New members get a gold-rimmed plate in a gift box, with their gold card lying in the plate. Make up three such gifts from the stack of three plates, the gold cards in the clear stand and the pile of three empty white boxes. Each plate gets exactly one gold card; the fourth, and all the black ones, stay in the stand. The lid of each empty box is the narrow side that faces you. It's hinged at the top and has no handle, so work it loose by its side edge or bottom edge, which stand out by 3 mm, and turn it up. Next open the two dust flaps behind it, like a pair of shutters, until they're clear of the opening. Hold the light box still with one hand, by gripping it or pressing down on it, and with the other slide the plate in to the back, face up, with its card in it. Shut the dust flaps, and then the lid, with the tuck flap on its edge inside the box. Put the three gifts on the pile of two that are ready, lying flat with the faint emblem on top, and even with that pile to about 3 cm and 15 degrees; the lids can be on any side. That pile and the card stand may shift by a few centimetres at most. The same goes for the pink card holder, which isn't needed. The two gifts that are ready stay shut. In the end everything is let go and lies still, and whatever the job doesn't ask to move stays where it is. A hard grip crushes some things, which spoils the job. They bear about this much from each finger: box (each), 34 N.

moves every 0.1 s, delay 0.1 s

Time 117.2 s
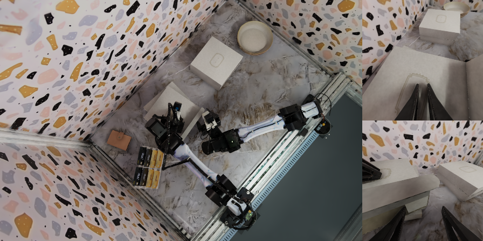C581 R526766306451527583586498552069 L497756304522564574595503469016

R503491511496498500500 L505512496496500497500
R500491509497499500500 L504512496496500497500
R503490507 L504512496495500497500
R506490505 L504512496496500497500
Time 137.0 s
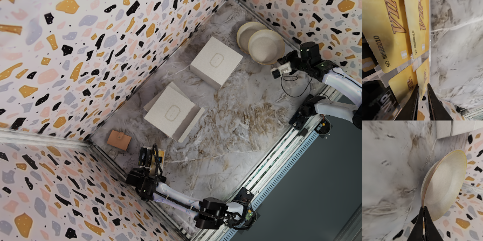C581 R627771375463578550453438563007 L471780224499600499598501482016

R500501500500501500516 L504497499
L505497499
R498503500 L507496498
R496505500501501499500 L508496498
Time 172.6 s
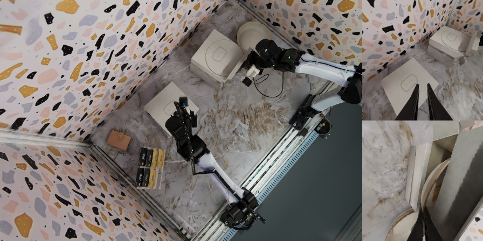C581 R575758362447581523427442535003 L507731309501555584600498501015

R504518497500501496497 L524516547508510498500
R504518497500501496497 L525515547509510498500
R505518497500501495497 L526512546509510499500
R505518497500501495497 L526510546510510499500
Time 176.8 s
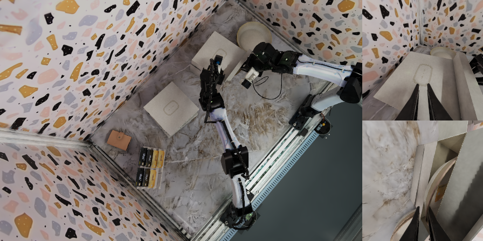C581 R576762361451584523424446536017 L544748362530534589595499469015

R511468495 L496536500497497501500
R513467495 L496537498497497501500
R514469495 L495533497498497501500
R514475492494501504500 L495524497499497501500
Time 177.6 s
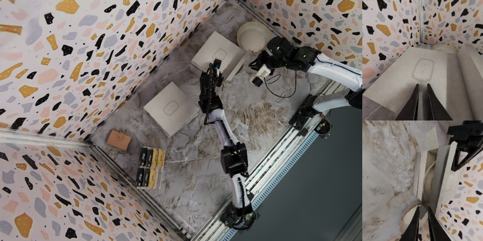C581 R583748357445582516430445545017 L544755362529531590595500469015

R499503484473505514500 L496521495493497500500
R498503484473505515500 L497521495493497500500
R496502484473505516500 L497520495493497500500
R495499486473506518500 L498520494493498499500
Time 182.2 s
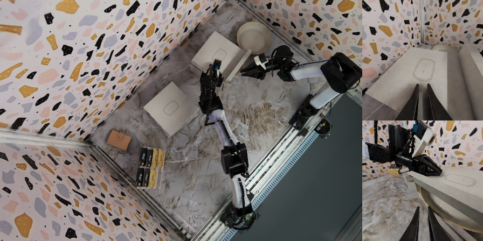C581 R574759353403512480481512597017 L544755362528531591595501470015

R487499513506514500500 L500519496493500499500
R487498514506515500500 L500518496493500499500
R490504514503515497500 L501518496493500499500
R493510513501514494500 L501519496493500499500
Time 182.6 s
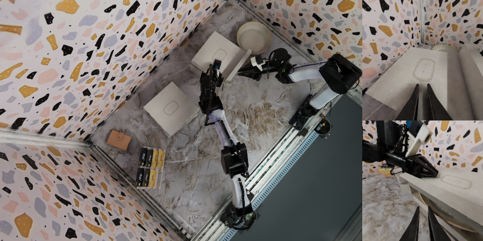C581 R570760354402514489490509599017 L543755361528531591595501470015

R493509514501515495500 L501519496493500499500
R491508514503517495500 L500518496493500499500
R489504514505519496500 L501519496493500499500
R489503515506520497500 L501519496493500499500
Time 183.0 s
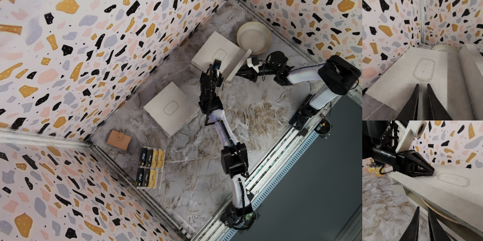C581 R567763355402519499501508600017 L543755361528531591596501470015

R493500515505516499500 L501518496493500499500
R498498515504513500500 L501519496493500499500
R501496514503509501500 L501518496493500499500
R501495511502507501500 L501518496493500499500
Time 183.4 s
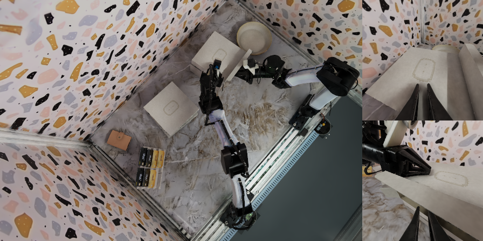C581 R565764356403522509510505599017 L543755361528531591596501470015

R507494506499500502500 L500519496493500499500
R514494503497494503500 L501519496493500499500
R519494499494488504500 L501519496493500499500
R522493494493483504500 L501518496493500499500
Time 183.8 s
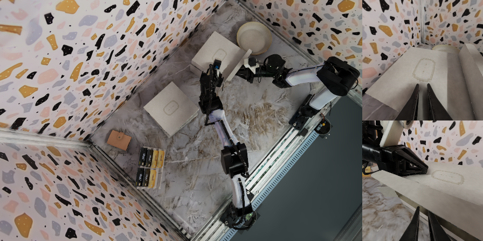C581 R568764358403521507509507599017 L543755361528531591596501470015

R521492487492479504500 L500518496493500499500
R521493483491477504500 L500519496493500499500
R520491484494489499500 L501519496493500499500
R520489487498501494500 L501518496494500499500
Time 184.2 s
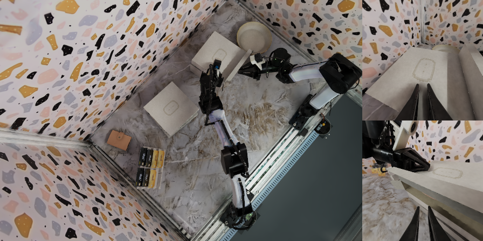C581 R574764357402519491494517598017 L543755361528531591596501470015

R520487490502512490500 L501518496493500499500
R520488496504518487500 L500519496493500499500
R520498500503521484500 L501518496494500499500
R522505504502524481500 L501519496494500499500
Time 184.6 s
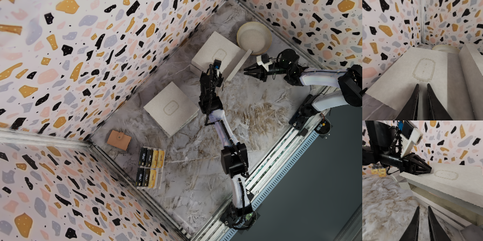C581 R579756353403525504507512599017 L543755361528531591596501470015

R518512505500519484500 L501518497494500499500
R518512505500518485500 L501518497493500499500
R518512506500517486500 L501518497494500499500
R518506504501517487500 L500518496494500499500
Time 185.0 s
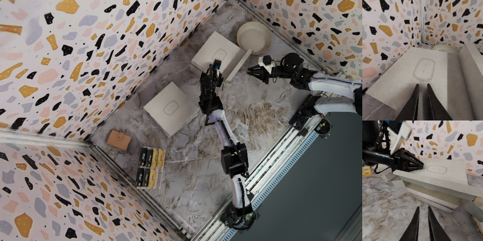C581 R583757354410538520525509596017 L543755361528531591596501471015

R514501504502513491500 L500519496493500499500
R513500505502512492500 L501518497494500499500
R512498506502512493500 L501518497494500499500
R511493505502513494500 L501518497494500499500
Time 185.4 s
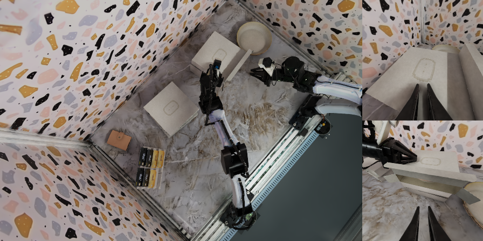C581 R587759353416546530536505593017 L543755361528531591596501471015

R510488505503513495500 L501519496493500499500
R508487507503511496500 L501519496493500499500
R505486508503508498500 L500519496494500499500
R503488507503506500500 L500519496494500499500
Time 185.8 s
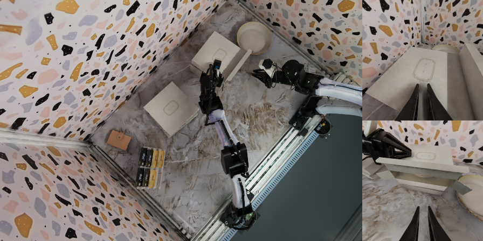C581 R590759353423551538545501590017 L543755361528531591596501471015

R501488505502503502500 L501519497494500499500
R499486503502502503500 L501518497494500499500
R498485503502501503500 L501518497494500499500
R498486503502501503500 L500518496494500499500
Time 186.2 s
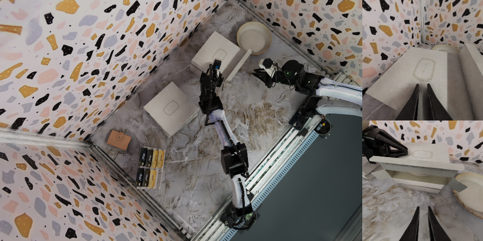C581 R590758354424552540547501588017 L543755361528531591596501471015

R498490502502501502500 L501518496494500499500
R499496501 L501518497494500499500
L501519497493500499500
L501518497494500499500
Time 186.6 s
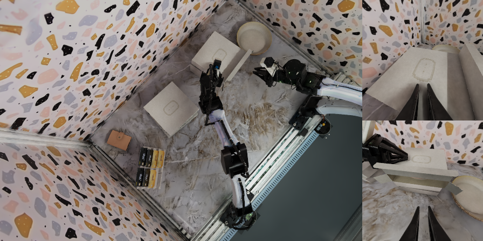C581 R590756355423550541547500588017 L543755361528531591596501471016

L500518496494500499500
L500518496494500499500
L501518497494500499500
L501519497493500499500
L501518497494500499500
R506506513501499502540 L500509496495500499540
R511510526502498504540 L500499497496500499540
R516516536503497506535 L503490497497501499540
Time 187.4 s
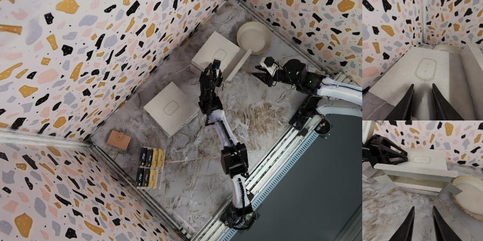C581 R591755358423548542549501587055 L541755361525532591596501473055

R512517523503495504514 L506489498498502500525
R508515518504492506507 L506479498501502500516
R507510521506491508500 L506469499503502501500
R513514530506492508500 L506459500505502501500
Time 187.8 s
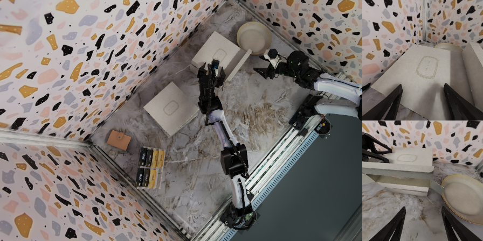C581 R596761369422545543549502587069 L541756360525535590596500473079

R510512520505493506500 L506458500505502500500
R502503505505492505500 L506447501508502501500
R497498494505492504500 L506436502511502501500
R491500497503493503500 L506425502514502502500
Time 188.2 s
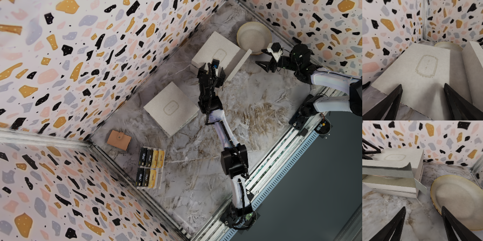C581 R599762376419540543547502588069 L541756360525538589596498473079

R493505498502495501500 L506425503515503502500
R496506498501497500500 L506426503516503503500
R497500497502497501500 L506427504517503503500
R498498498502497501500 L506427504518503503500
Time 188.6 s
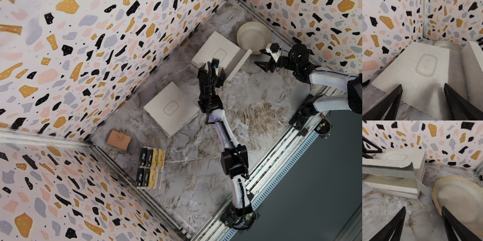C581 R598764376418540541546502589069 L541756359525540588596497474079

R498498498502497501500 L505426504518503503500
R498499498502497501500 L505426504518503503500
R492499503502498501500 L506419504519503503500
R486501507 L506434503516503503500
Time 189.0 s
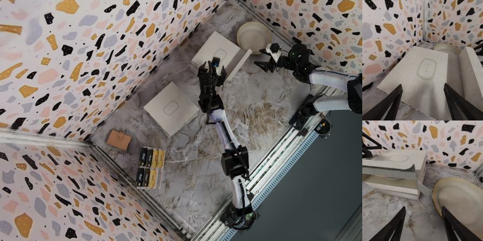C581 R597763376417539541545501589069 L541745360525534591596500473079

R481502511 L505459502511502502500
R480500514 L504488502505502501500
R481499517 L504504503
R485499509 L503507503
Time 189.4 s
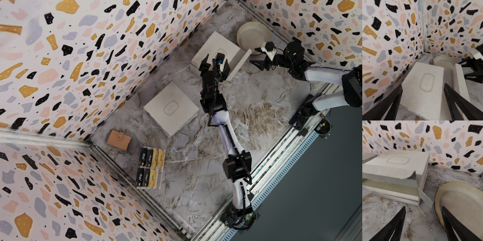C581 R590764379416538538542500591069 L542733360525526593596505473079

R489499499 L503507503
R493500493 L494509491500499499500
R495500493499503500500 L485511478498497499500
R498500495499504500500 L480512471496495499500
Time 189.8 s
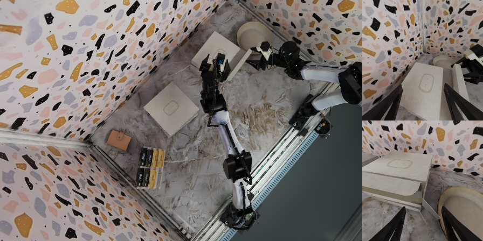C581 R586764378416538538541500591069 L543737358526528593596503472079

R502499491499504500500 L474499466498494500500
R505498487499504500500 L467488463501493501500
R508499486499503500500 L467488465501493502500
R508503485498503500500 L469493465500493502500
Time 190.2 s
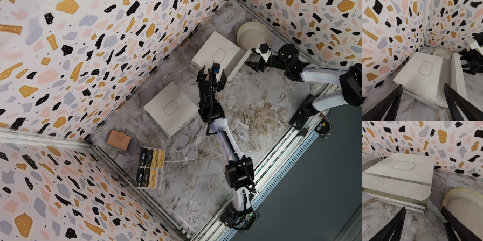C581 R585761375415536539541499591069 L536738347521532593598500478079

R507506484497503499500 L471500464498493501500
R506508484497503498500 L474505465497494501500
R504506485498504499500 L472505464497494502500
R504507486497504498500 L470504463497494502500
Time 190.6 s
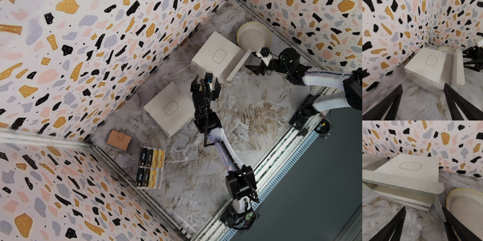C581 R584761370415536538541499591069 L529739337515534593599499484079

R504510487497504498500 L473504464497495502500
R502509488497504499500 L473504463497495502500
R500511489497504498500 L474507461495494501500
R499509490498504499500 L477509463495495501500
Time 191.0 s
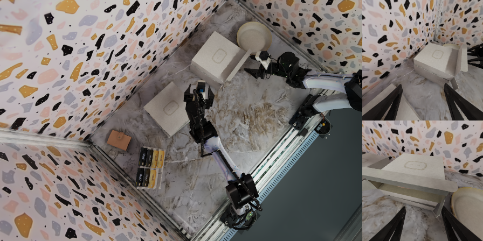C581 R583762365415537538540499591069 L521739327509536593600499491079

R497507494498504499500 L476511461494495500500
R496508497498505499500 L475513460493495500500
R495509499498505499500 L477515461493495499500
R494508502498504499500 L477516460493495499500
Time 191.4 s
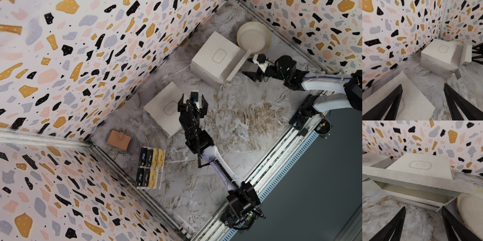C581 R580763362416538538541500591069 L512739316502539592600500498079

R493504505499504500500 L478517458492495499500
R492500507500504501500 L480516461492496499500
R491497507500504502500 L479516459492495498500
R492497508500503501500 L479516458492495498500
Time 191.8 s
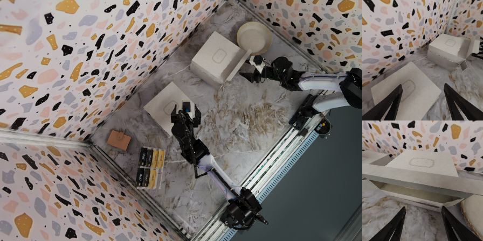C581 R578765363416539538541500591069 L505740306496543590600500504079

R494498508500503501500 L482518460492496498500
R496498507500503501500 L481518459492496498500
R499500505500503500500 L482519458492496497500
R500500504499503500500 L484518460493496497500
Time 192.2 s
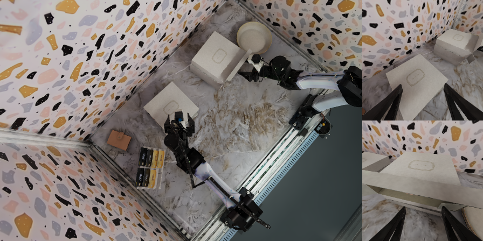C581 R576764364416539538541500591069 L497742295491547588599500511079

R505498496 L483518458492496497500
R509497488 L483518458492496497500
R513497484 L485518460493497497500
R509502474499507499500 L493516471494498497500
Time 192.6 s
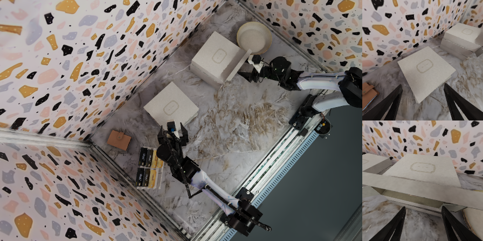C581 R576761361415536538541499591069 L489744284485551585598501518079

R504508467497512497500 L501514483495501496500
R502512472497513496500 L507512491496502496500
R500512479497518497500 L507511493497502496500
R500511486498522497500 L506509494498502497500
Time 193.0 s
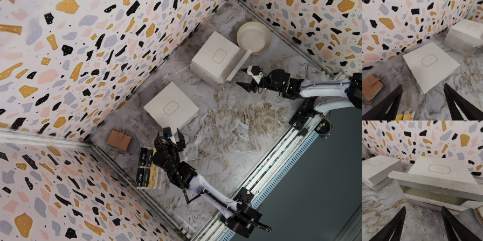C581 R572760348416536540543500590069 L487745280484553583598500519079

R496511484498522497500 L505509495498501497500
R499509495498519498500 L505508496498501498500
R501504502499519499500 L504507497
R502504503499518499500 L502504497
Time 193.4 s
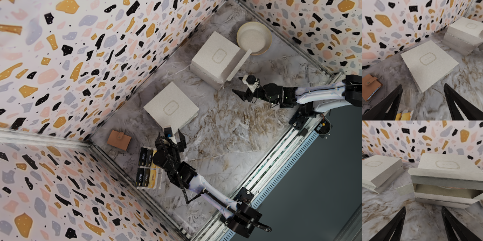C581 R569762340421537549553501585069 L489747280486554583599499517079

R500504498500516498500 L501501499
R500506497500514498500
R503506501500513498500
R504507502500512497500
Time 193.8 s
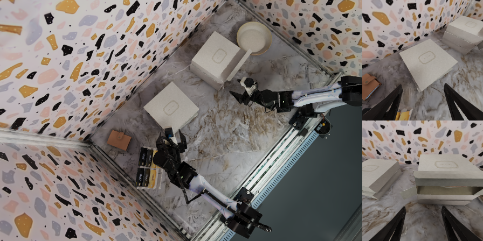C581 R566762337425537555560501580069 L489747279487555583599499517079

R504506502500511497500
R504506501501510497500
R504506501501509497500
R505507502501508497500
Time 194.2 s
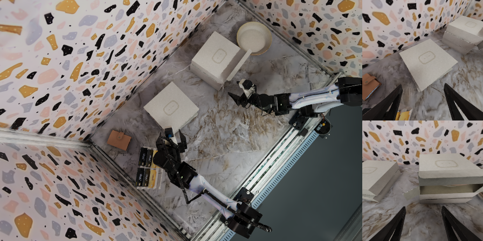C581 R564762335428537559563502577069 L489748279487555583599499517079

R506506505501507497500
R507506506501507497500
R507506506501506497500
R507506506501505497500
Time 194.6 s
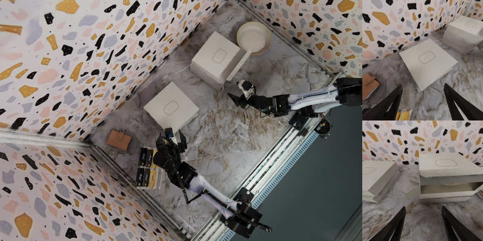C581 R564762334429537560565502576069 L489748279487555583599499517079

R507506506501505497500
R506505505501504498500
R504504503501503498500
R502502502
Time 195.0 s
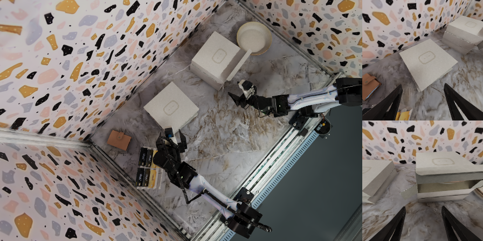C581 R566763336432538563568500573069 L489748279487555583599499517079

hold
hold
R492500487500504501500
R484500475500509501500
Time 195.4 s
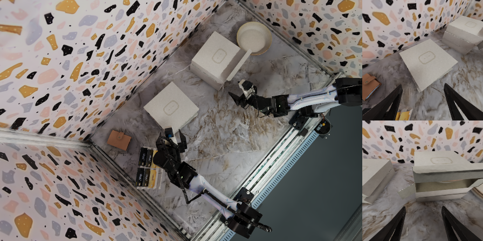C581 R566763335434538564569499572069 L489747279487555583599499517079

R481500470500512500500
R492501484500511500500
R505503501500509499500
R505505514501507498500
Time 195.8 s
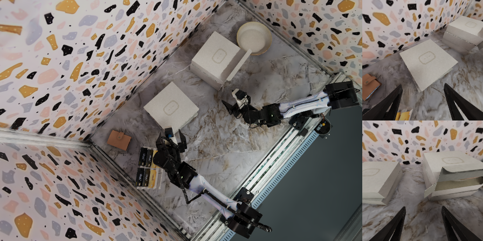C581 R558762325437537568573501568069 L489747279486554583599499517079

R496505518501504498500
R488504521501503498500
R484502522
R480500519
